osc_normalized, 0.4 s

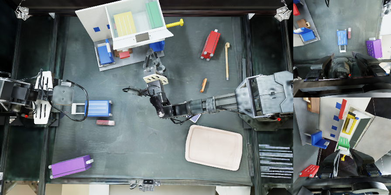R 167 -9 181, 97 23 -4, -5 35 94, 33. L -17 278 205, 1 -30 -95, -100 -1 0, 62. Camera -112 0 867, 17 1 -99, 1 -100 -1

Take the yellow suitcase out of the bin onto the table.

[-0.041, 0.091, -0.004, 0.668, 0.206, -0.049, -0.30, 0.000, 0.000, 0.000, 0.000, 0.000, 0.000, -0.98]
